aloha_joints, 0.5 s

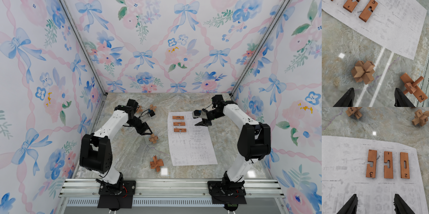R joints 4 105 82 -57 -43 -89, 363 -165 135, 8 69 -72, 99 5 16, 49. L joints -12 92 73 -61 38 42, 288 138 145, -1 -63 -78, -84 -42 34, 54. Camera -123 67 879, 63 0 -78, 0 -100 1
[-0.208, 1.612, 1.271, -1.063, 0.664, 0.739, 0.58, 0.069, 1.824, 1.427, -0.991, -0.753, -1.554, 0.53]

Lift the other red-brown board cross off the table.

[-0.444, 0.983, 0.735, -0.993, 0.544, -0.228, 0.59, 0.069, 1.824, 1.427, -0.991, -0.753, -1.554, 0.54]
